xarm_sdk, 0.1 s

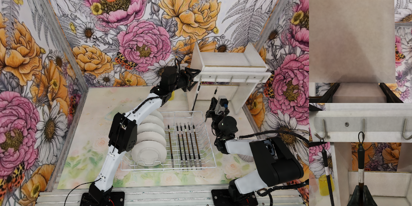R 410 -256 238, 99 0 17, 0 -100 0, 6. L 492 -166 333, 43 -90 -1, 2 -1 100, 59. Camera -137 63 868, 65 -1 -76, -2 -100 -1
right.set_servo_cartesian([410.4, -256.1, 237.6, 1.1, -80.2, 178.6])
right.set_gripper_position(58)
left.set_servo_cartesian([492.1, -165.7, 332.6, 90.8, 0.6, 25.7])
left.set_gripper_position(543)

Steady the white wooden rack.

right.set_servo_cartesian([412.7, -256.7, 237.0, 0.7, -80.4, 179.1])
right.set_gripper_position(0)
left.set_gripper_position(429)
